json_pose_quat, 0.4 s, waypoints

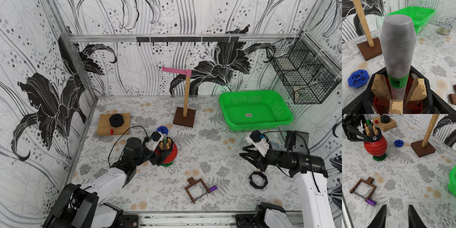R 210 -226 240, 50 65 -57, 79 -62 -1, 32. L 293 103 145, 58 -73 -36, -78 -62 -1, 78. Camera -143 68 919, 63 0 -78, -1 -100 0
{"right": {"position": [0.210, -0.226, 0.240], "rotation": [0.206, -0.797, -0.387, -0.415], "gripper": 0.032}, "left": {"position": [0.293, 0.103, 0.145], "rotation": [0.243, 0.744, -0.360, 0.509], "gripper": 0.078}}

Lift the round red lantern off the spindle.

{"right": {"position": [0.209, -0.225, 0.239], "rotation": [0.209, -0.796, -0.388, -0.416]}, "left": {"position": [0.295, 0.103, 0.176], "rotation": [0.244, 0.743, -0.360, 0.509], "gripper": 0.073}}
